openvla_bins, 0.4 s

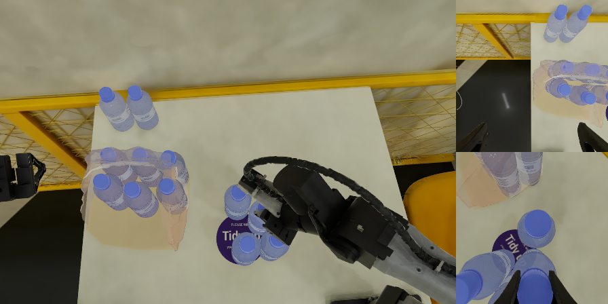R 71 111 669, -47 5 88, 54 -78 33, 30. L -354 31 543, -2 -10 99, 100 -7 1, 93. Camera 821, 0 -39 -92

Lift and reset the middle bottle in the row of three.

137 123 132 126 132 126 0 128 128 128 128 128 128 255
